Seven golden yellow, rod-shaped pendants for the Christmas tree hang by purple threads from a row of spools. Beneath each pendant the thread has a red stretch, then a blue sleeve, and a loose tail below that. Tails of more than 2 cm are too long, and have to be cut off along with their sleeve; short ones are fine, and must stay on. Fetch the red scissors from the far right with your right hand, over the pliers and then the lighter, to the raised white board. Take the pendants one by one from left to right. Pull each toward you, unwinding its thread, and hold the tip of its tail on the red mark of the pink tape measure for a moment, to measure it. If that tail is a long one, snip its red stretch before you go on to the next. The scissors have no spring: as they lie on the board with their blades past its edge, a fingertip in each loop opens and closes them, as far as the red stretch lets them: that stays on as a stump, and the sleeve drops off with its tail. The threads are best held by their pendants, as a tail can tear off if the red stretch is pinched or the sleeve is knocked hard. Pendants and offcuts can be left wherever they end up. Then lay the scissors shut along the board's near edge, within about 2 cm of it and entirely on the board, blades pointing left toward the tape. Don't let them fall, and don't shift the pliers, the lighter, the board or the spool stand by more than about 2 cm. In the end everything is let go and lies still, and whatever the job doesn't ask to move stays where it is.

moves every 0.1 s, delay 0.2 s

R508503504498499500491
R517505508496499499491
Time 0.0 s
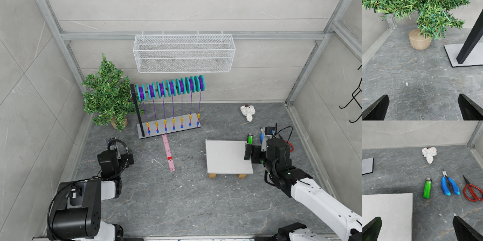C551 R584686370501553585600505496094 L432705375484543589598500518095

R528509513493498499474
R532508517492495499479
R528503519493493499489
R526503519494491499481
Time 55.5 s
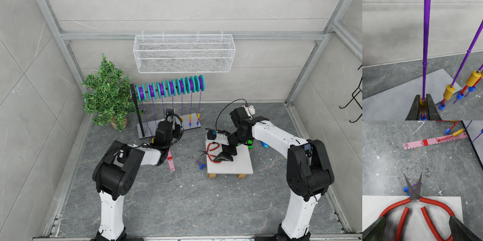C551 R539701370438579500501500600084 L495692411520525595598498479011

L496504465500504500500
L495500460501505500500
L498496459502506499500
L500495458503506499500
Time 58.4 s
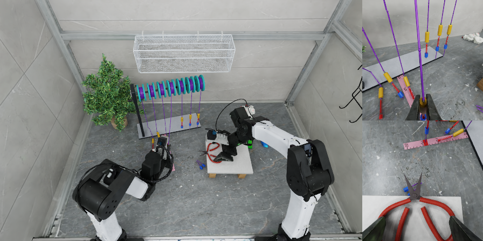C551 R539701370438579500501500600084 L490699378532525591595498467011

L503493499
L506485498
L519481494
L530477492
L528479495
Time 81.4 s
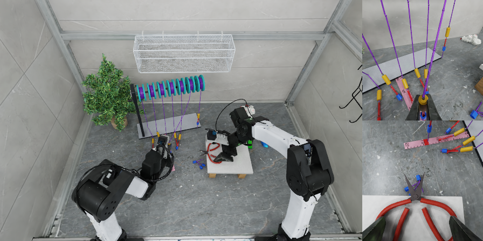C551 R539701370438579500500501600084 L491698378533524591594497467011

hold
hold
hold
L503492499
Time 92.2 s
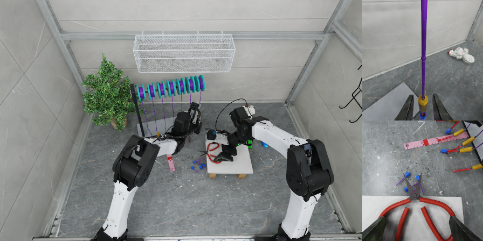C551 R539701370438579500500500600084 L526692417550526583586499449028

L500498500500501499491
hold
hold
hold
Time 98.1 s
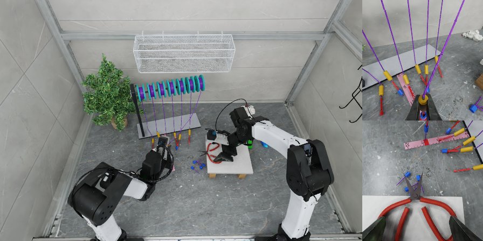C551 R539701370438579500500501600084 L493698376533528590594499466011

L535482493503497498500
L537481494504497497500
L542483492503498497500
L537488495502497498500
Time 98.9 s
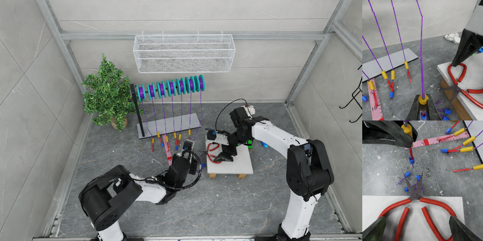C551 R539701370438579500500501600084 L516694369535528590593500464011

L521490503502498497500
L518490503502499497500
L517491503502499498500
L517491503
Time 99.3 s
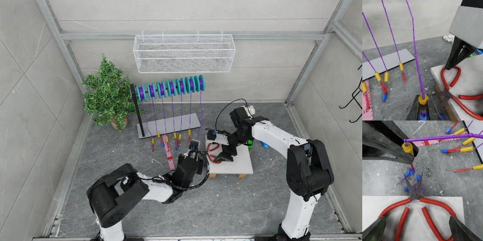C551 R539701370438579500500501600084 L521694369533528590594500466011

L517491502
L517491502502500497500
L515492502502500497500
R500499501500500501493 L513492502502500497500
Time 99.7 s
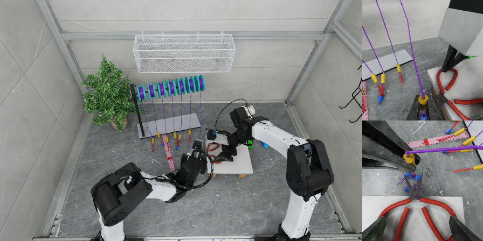C551 R539701370438579500500501600084 L524694370532528591594500467011

R500499501500500501493 L510491501502500497500
R499499501501500501485 L510490501502500497500
R499499500500500501489 L510490501502501497500
R499499500500500501482 L510490501502501497500
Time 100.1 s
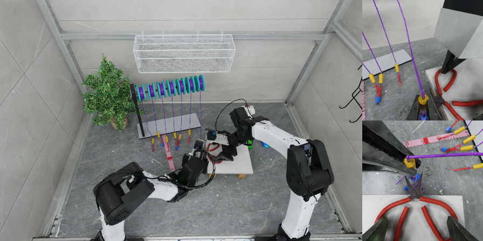C551 R539701370439579500501500600075 L525695370532528591594500467011

R499498500500500501487 L508492500
R499499500500500501481 L505495500
R499499500500500501487 L502497500
R499499500500500501480 L501498501
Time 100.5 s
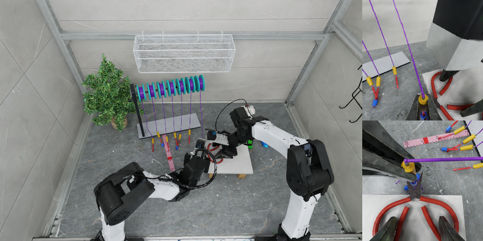C551 R540701370439580500501500600053 L527693370533527591594499466011

R499499501500500501486 L500498501
R499499501501500501479 L501498501
R499499501501500501485 L503499500
R499499501501500501488 L503499499
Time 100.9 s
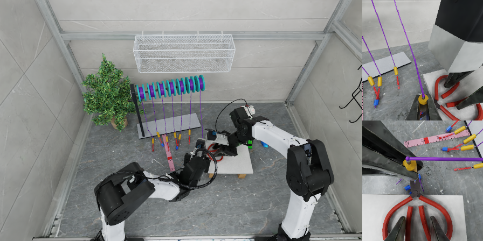C551 R540701370439580500501501600030 L526692370531526591595499468011

R499499501501500501488 L503499499
R499499501501500501489 L503499499
R499499501 L503499499
L503499499
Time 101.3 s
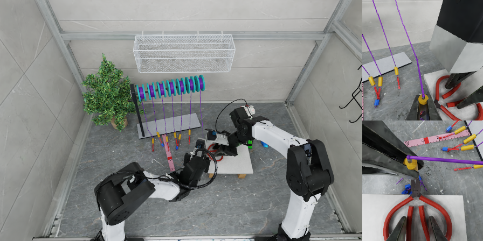C551 R540701370439580500501501600029 L526692370531526592595499468011

L503499499
L503499499
L503499499
L503499499
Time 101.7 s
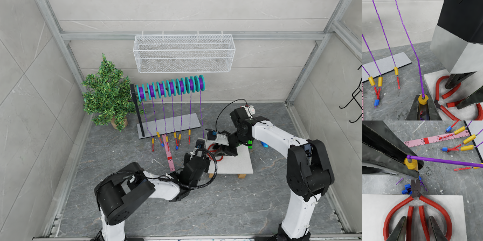C551 R540701370439579500501501600029 L526692371531526592595499468011

L503499499
L503499499
L502499499
L502499499
L502499499
R499500500499500500517 L502499499
R499499500500500500517 L502499499
R499499500500500500512
L494501502500496502500
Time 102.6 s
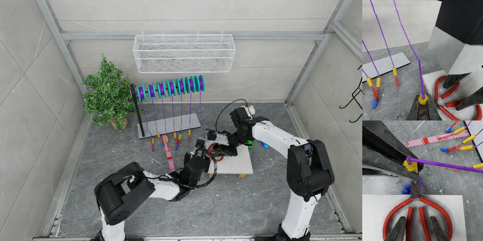C551 R540701370439579500501500600032 L527692371532526591594498467011

L492501503501495502500
L492501503501495502500
L484501502501495502500
L476501500500496502500
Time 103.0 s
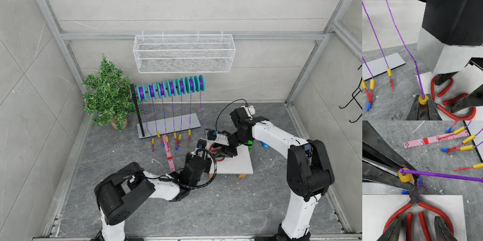C551 R540701370439579500501501600044 L529692370537526589593497463011

L463505503500498502500
L453507505500500502500
L459502508
L476505517503505499500
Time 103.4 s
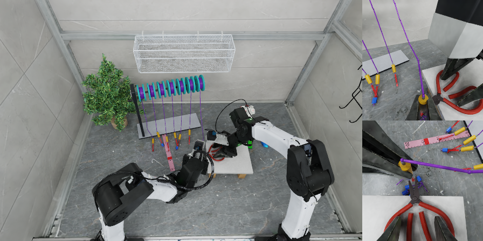C551 R539701370439579500501501600044 L523694369535527590593498464011

R500499502 L493510524503509499500
L498517528502511500500
L499526532501511501500
L504522533502513500500
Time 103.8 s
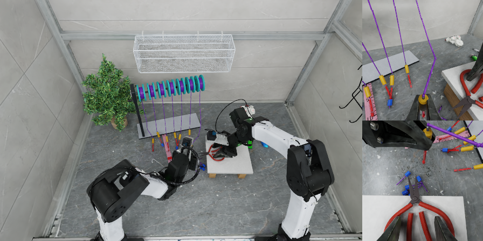C551 R539701370439579500501501600044 L515697376536526590593498463011

L506516532503513499500
R500500501500500500489 L506516532503512500500
R500500501500500500489 L505517532503511500500
R500501501500500500479 L504516528502508500500
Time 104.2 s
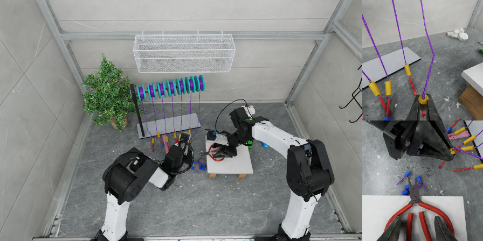C551 R539701370439579500501501600042 L514706387543527586590498456011

R501501501500500500485 L501517524501506501500
R501501500500500500482 L500510513501504501518
R501502500500500500489 L499509505500503502518
R501502500500500500486 L492502495499502502512
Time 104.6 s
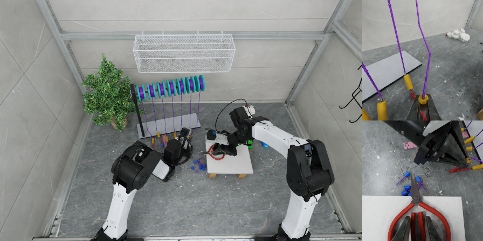C551 R539701370439579500501500600017 L516710397549524584587498450013

R501502500500500500487 L487495491
R501502500500500500488 L478486483499501502507
R501502500 L472473478500500501507
R501502500 L473468480
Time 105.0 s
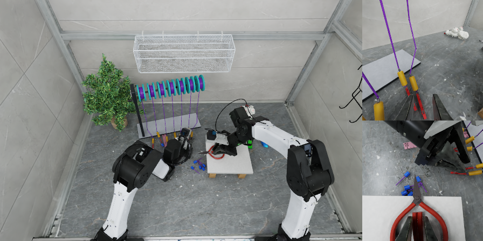C551 R539701370439579500501500600014 L516712396550525582586498448028

R500502499 L474467479501500500516
R500502499 L473476476499501502516
R500502499 L472482474497501503509
R501502499 L475482477497500503519
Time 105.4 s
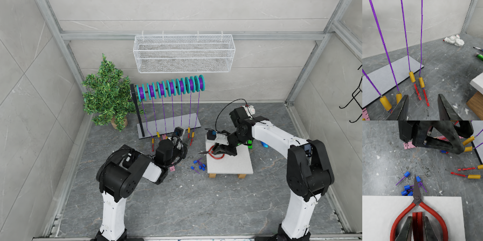C551 R539701370439579500501500600014 L509700390551522583586498449045

R501502498 L479484480497500503518
R501502498 L483490482496501503510
R500502498 L484496485496501503500
R500502498 L485500487495500504500
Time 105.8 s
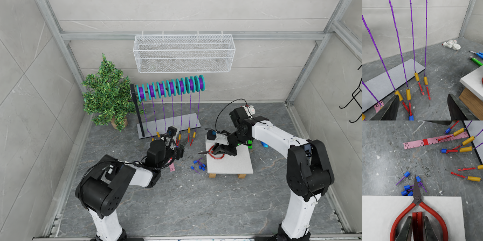C551 R539701370439579500501500600014 L503690384551521584586498449067

R500502498 L488506489495500504500
R501502499 L490505491496500503512
R501502499 L491504492496500503512
R501502499 L491502493496500503506
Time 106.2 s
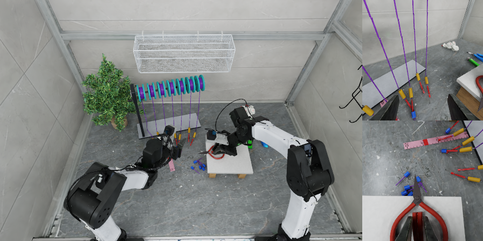C551 R539701370439579500501500600014 L501686382551521584586498449070

R501502499 L491499493497500503500
L492497494498500502500
L492498495498500502500
L493500496498500502500
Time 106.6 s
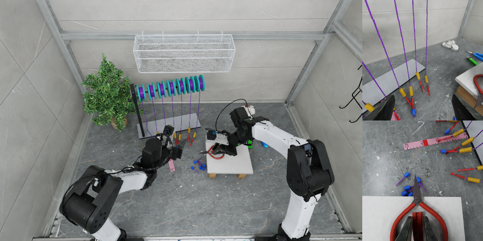C551 R539701370438579500501500600014 L500685380551523583586498448079

L493501497
L493501497
L493501498
L493500498
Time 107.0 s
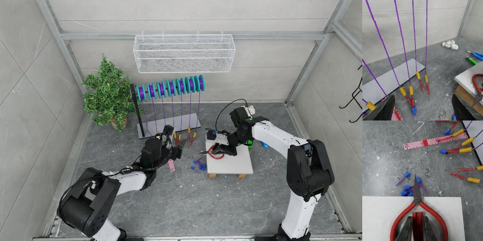C551 R539701370438578500501500600014 L500685380550524583586498448079

L494500498
L495500498
L497502498
L498505498
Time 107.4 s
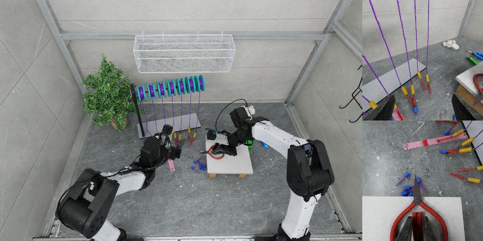C551 R539701370438578500501500600014 L499684380550524583586498449079

L499505498
L500504498
L500502499
hold
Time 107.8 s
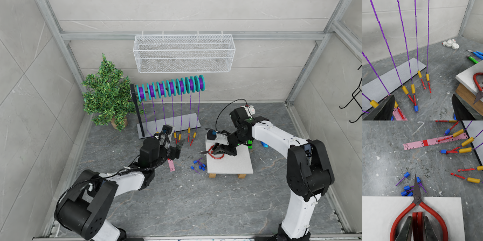C551 R539701370438578500501500600014 L498684380550525583586499448079

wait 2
R507498494
R514494489
R524493479499503499490
R533493471498505499490
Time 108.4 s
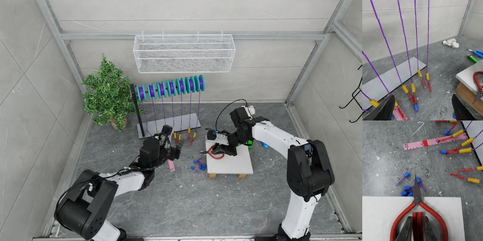C551 R539701370438578501501499600014 L498685379550525583586499448079

R536494469498507498490
R534494471499507499490
R523497480500505499490
R516501487500504500490
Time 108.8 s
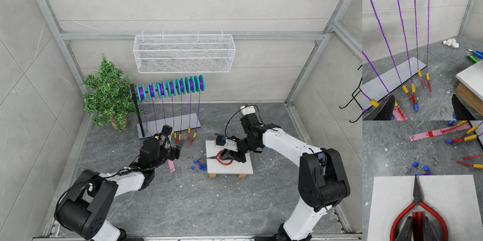C551 R547701363438578503505500600014 L498685379550525583586499448079

R507501494
R505501496
R505500495
R505500495498501497490
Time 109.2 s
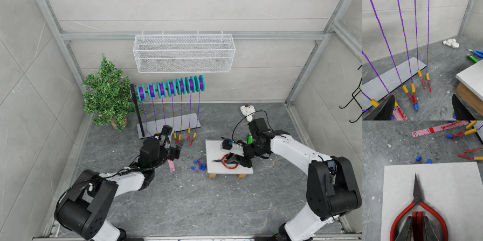C551 R552701359437577507509499600014 L498685379550525583586499448079

R505500496498501497514
R505500496498501497511
R504500495498501498509
R502500495
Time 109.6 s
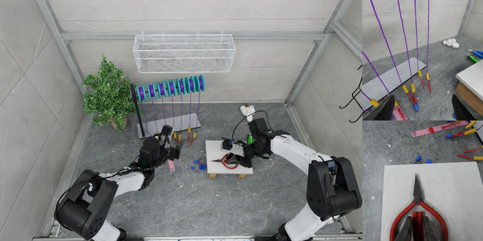C551 R553701359437577507510499600019 L498685379550525583586499448079

R502499495
R501499496
R501492498
R500485499
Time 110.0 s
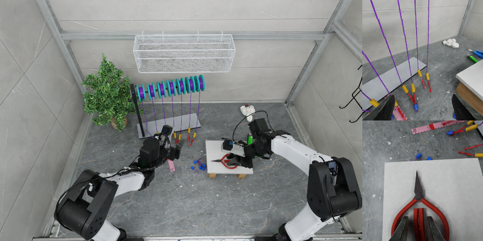C551 R553701358438579506510500599024 L498685379550525583586499448079

R499475501501500500508
R497465504502500501508
R495451509505499503530
R493439513508499505526
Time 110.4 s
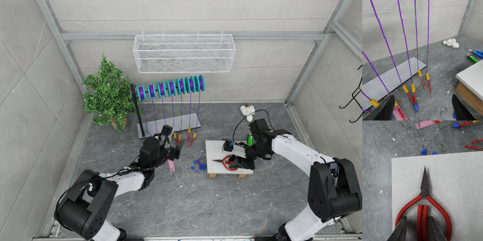C551 R555701355442581502511505599029 L498685379550525583586499448079

R492441512508499506527
R492449510508499506514
R492464507506499506507
R492474508506499506500
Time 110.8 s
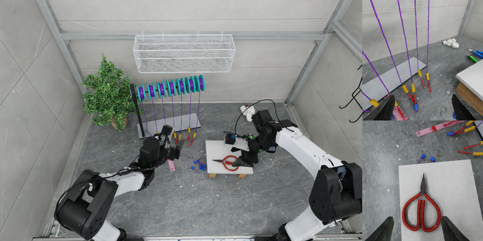C551 R556689356443582502511505599066 L498685379550525583586499448079

R491478510507499506500
R491478513509499507500
R490478515510499507500
R490478516511499507500
